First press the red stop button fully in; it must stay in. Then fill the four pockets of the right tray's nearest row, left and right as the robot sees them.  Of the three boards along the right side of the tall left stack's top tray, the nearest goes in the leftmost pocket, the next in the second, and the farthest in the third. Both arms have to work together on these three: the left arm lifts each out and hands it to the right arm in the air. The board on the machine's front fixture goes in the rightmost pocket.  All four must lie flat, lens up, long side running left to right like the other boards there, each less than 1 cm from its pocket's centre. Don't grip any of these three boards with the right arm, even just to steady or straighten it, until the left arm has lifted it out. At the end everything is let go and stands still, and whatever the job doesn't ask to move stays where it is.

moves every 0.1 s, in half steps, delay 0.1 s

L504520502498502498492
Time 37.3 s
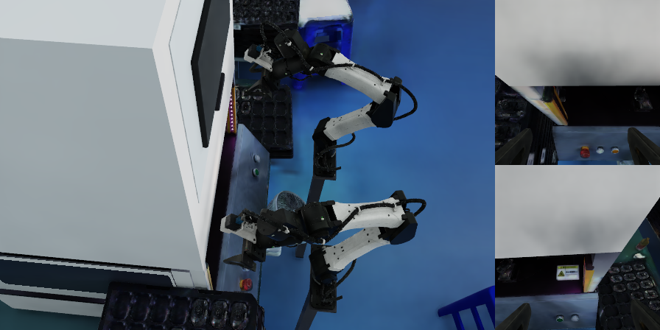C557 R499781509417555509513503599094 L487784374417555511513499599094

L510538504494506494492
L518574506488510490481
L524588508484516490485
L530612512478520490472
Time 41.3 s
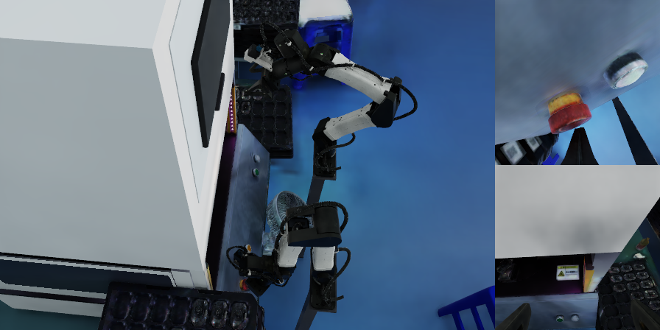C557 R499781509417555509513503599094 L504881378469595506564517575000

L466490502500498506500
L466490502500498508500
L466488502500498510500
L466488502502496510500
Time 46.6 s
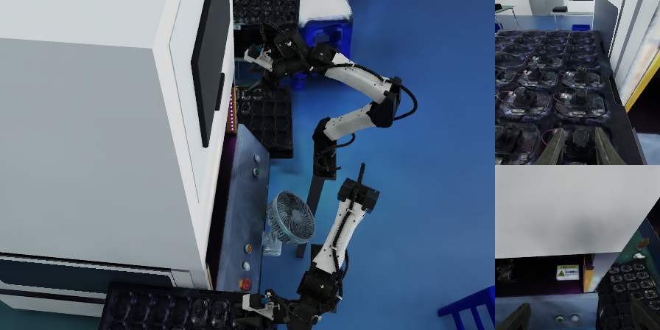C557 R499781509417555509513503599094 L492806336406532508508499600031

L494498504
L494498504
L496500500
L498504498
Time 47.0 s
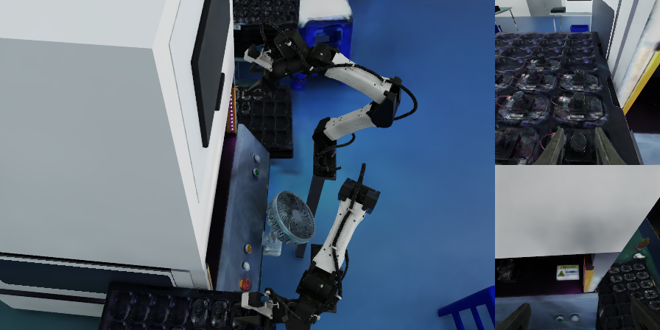C557 R499781509417555509513503599094 L492805337406532509510500600031

L500506498
L500504500
hold
hold
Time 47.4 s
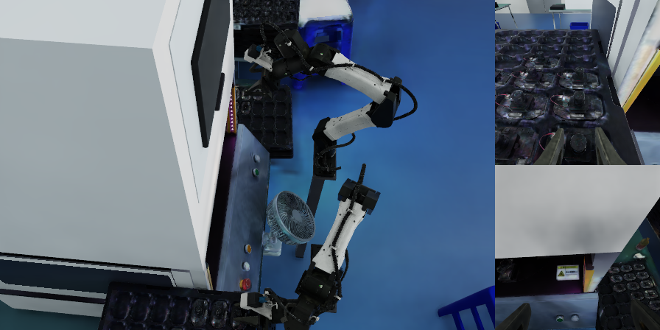C557 R499781509417555509513503599094 L492806337406534509510499600031

hold
hold
L500498498500500500477
L500498498500500500477
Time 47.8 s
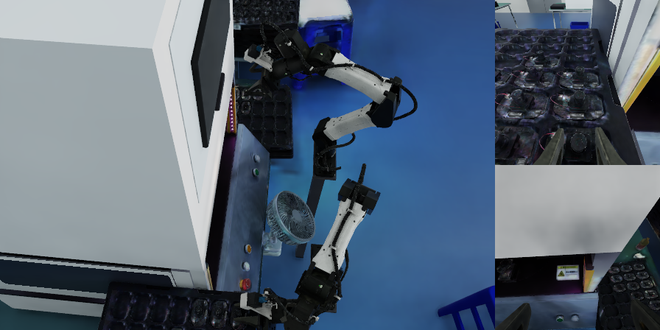C557 R499781509417555509513503599094 L492806337406534509509499600026

L500498500500500500489
L500500500502500500495
L500500500502502500495
L500500500500502500495
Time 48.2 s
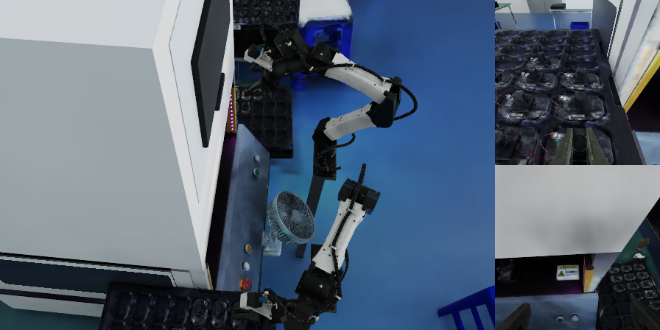C557 R499781509417555509513503599094 L492806337407534509509499600013

R508508496498504496500 L500482500
R516516494494508492500 L502464502
R530530488488514484500 L500450508
R544542480484518478500 L500446516500504502490
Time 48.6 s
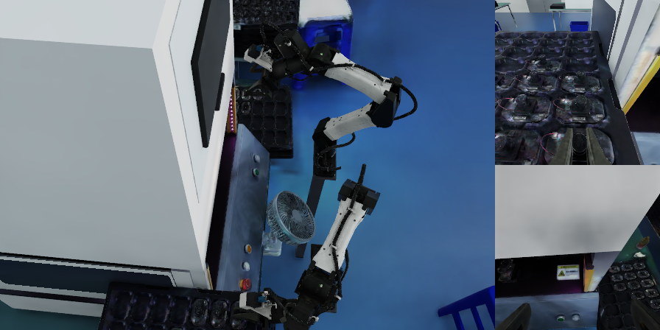C557 R499782509418556509514505599094 L491803336407534509510500600013

R562558474480526470500 L498464554502512500490
R576570474476534464500 L493476588502520500504
R582582470472540456500 L491484630502532500500
R586588468470544452500 L491492648504536500500
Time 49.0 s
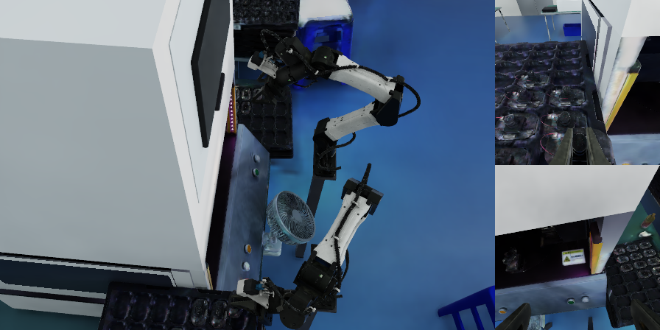C557 R505788504426566510523512596094 L489796344407534517518502598013

R578588462470546450500 L497512660508538496490
R574586460470550448500 L503530662510538494490
R560580452472552448500 L515548654508536492504
R550578448474554448500 L521556646506532494500
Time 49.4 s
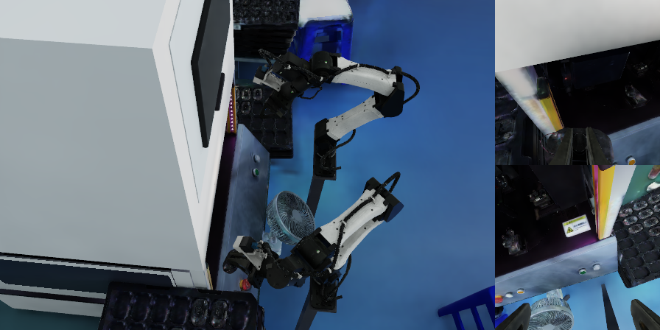C557 R513798495442581507540521589094 L489796373415533542545502589013

R534574442474554446500 L525558638502530498500
R526566438476556448500 L521556634500530502500
R518556434478556452500 L521550626500528504500
R514546426478554456500 L521548624502526506500
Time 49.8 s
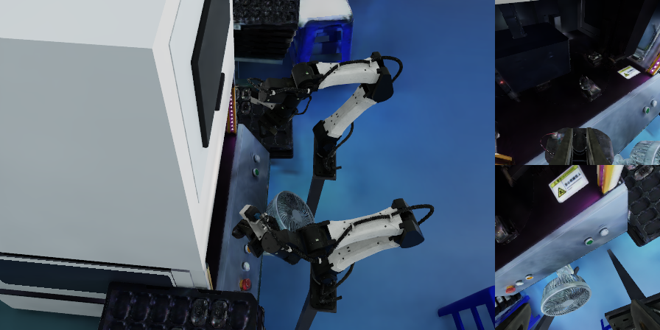C557 R515811483467595502562519576094 L496806401433537564568498573013

R510540420474552458500 L533540618502524510500
R513536412470550456500 L543532616504524512500
R511536410470548456500 L551522610506522514490
R509536406470544456500 L555520608510522514504
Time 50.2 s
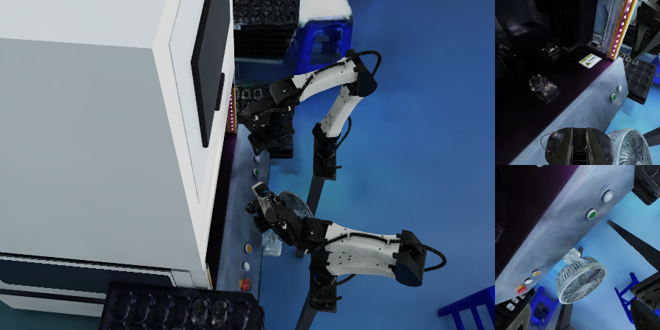C557 R514821470491600495582510556094 L509818426456541580587497549013

R509528412472540462500 L549516594512516514500
R510520418472534466500 L538512584512512512500
R514510426480526476500 L518500562514504510490
R518504430486516484500 L506490546516500512490
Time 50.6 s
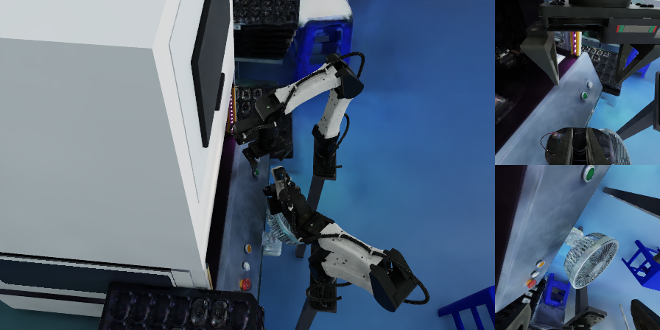C557 R513827460504599485591502542094 L521824440471541586594498533013

R524500432492510488500 L492480524516494512504
R526498436494508490500 L488474512516492510500
R524498448498506492500 L484476504514490508500
R522498460498506492500 L486482502512492506490
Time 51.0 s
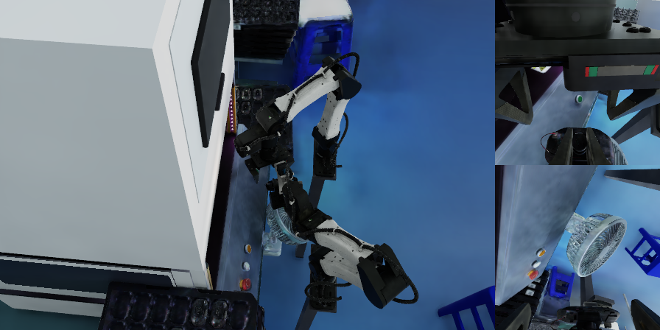C557 R516828449507598480592501539094 L522825444471540587595499532014

R516496476500506494500 L488484502512492506490
R512496488500504492500 L488484502512494506504
R512496494502504492500 L490486502510494506500
R512496496502502492500 L494488502508496504490
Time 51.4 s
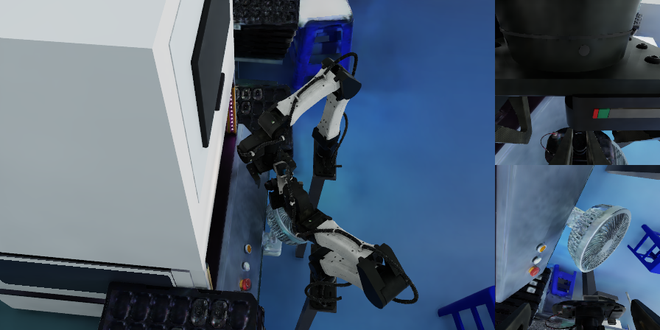C557 R517828446506598479593502537094 L521824444469538587594499534014

R512496496502500492500 L496488502506498504490
R512496496502500494500 L498494502504500502504
R514498498502500492500
R516500504502500492500
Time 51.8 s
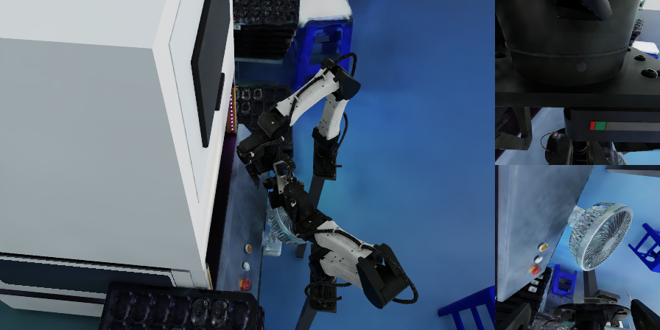C557 R516827445506598479593502536094 L521822445467534588594500535014

R514500506502500494500 L502502500498500500490
R512500508502500494500
R508500506 L502504498498500500504
R506500504
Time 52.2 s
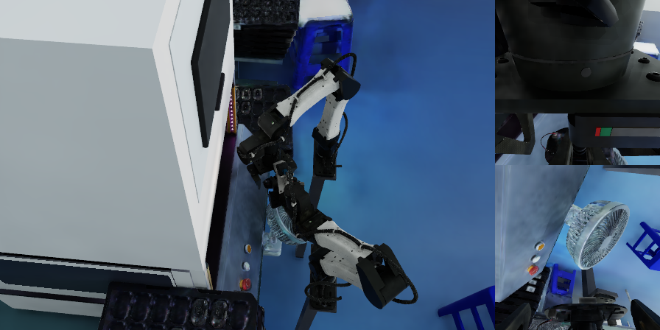C557 R518827445509597479593500536094 L521822445467534588594500535013

L500504498498500498490
hold
L500502498498500498504
hold
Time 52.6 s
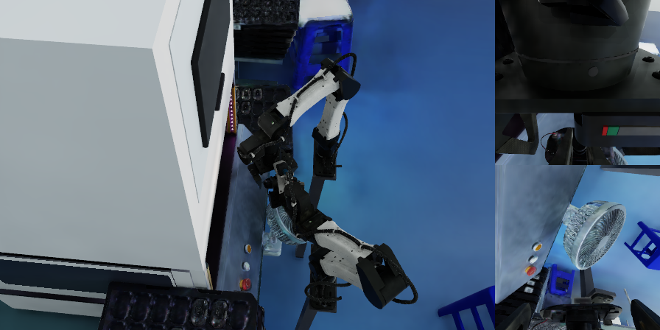C557 R518827445510597480593498536094 L521822445467534588594500535013

R498500500500500502468 L500502498498500500490
R498500500500500502468
R498500500500500502484 L502500500500500500504
R498500500500500502494
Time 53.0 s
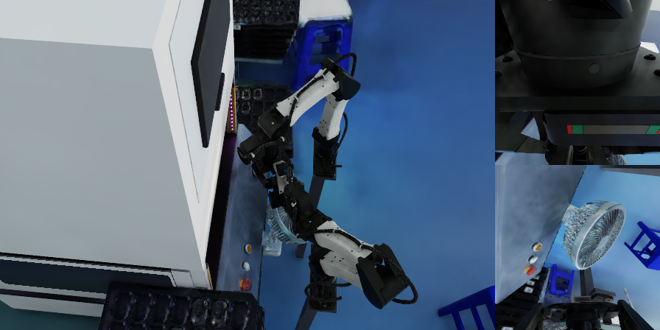C557 R518827445510597480593498536069 L521822445467534588594500535013

R498500500500500502494
R498500500500500502494 L500500500500500500490
R498500502500500502504
L500500500500500500504
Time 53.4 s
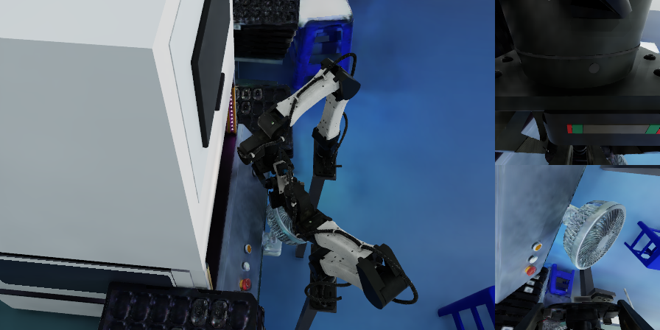C557 R518827445510597480593498536069 L521822445467534588594500535013

hold
L500500500500500500490
L500500500500500500520
L500500500500500500521
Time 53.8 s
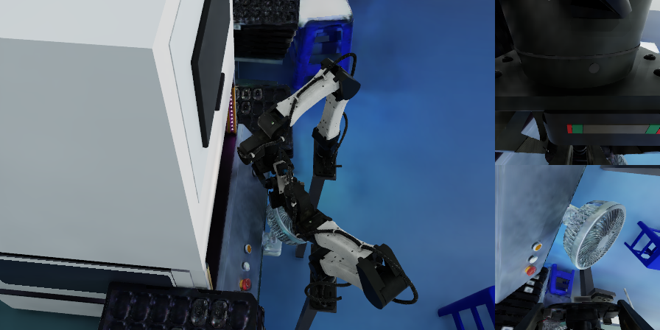C557 R518827445510597480593498536069 L521822445467534588594500535017

L500500500500500500516
hold
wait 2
R492500518 L506502486
R486502536 L510500472
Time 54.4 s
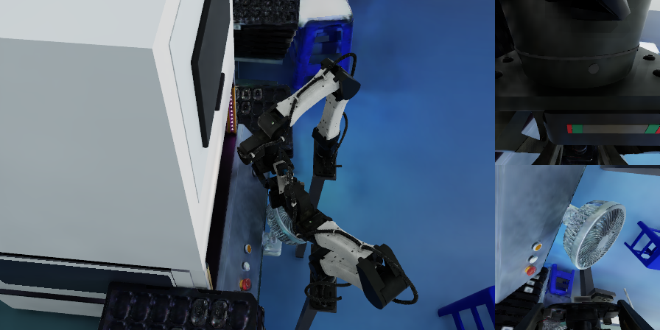C557 R518827445510597480593498536069 L521822445467534588594500535033

R488506572500492500500 L506496444500496500500
R497508600500482500500 L496502422496490498500
R521516628502466498500 L469500406494480496500
R545520644502454496500 L447500404490474492500
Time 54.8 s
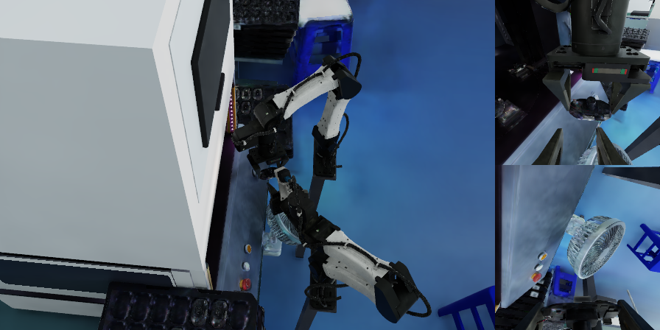C557 R514829457507597479594501535069 L519816435458528587590502543033

R561528652502444494500 L435492402490470490500
R565532654502436494500 L435468406494470494500
R561542652502430496500 L447452402500472500500
R557548650504428496500 L455452398500472500500
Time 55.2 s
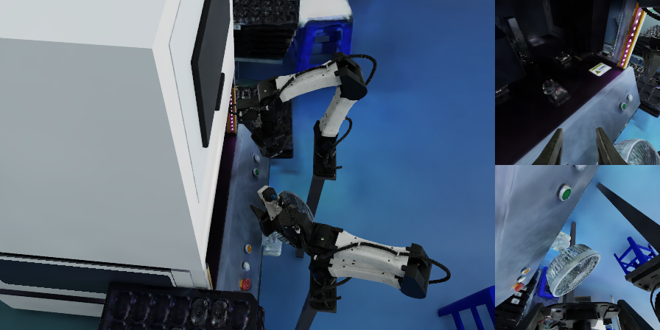C557 R520834484511597480586501551069 L503812414435531569573502568033

R551558648504426496500 L471456390502472500500
R545566646502424494500 L483456390502474500500
R535578648502424494500 L491458388502476500500
R527584650502424498500 L493458392504478498500
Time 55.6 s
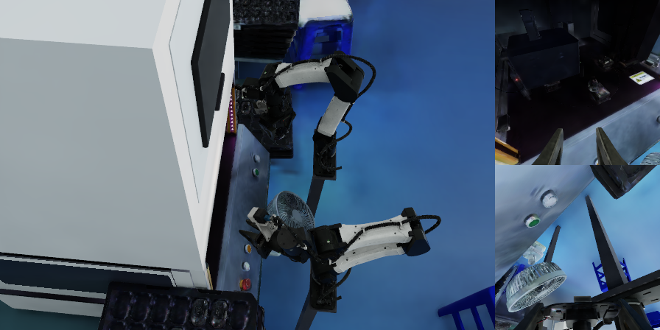C557 R526841504516597482574501568069 L497806393419529551554503584033

R519594646504424500500 L489464392504480500500
R515604642504424500500 L485468392504478502500
R511622626504426500500 L481476388504476504500
R505634618506428502500 L475476384504474506500
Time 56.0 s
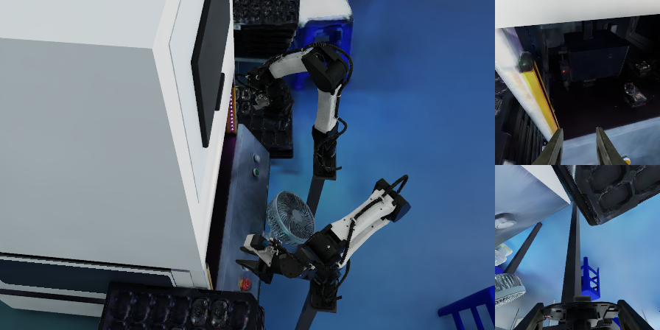C557 R529856525521597486552502585069 L494802371410531531532501595033

R497644598508430502500 L467476378500472508500
R496654582508434502500 L461474374496470512500
R496644566506442502500 L463472384492472514500
R496630558508450502500 L467470390492470514500
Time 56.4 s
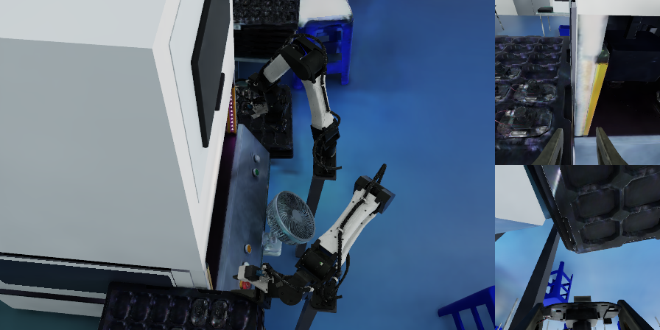C557 R530878537523597491525503597069 L489804352407532516515495599033

R496596548508462502500 L475466412490476512500
R494572540508470502500 L478464428490480512500
R496542532508480500500 L484468452490488510500
R498524526506488500500 L490474468492492508500
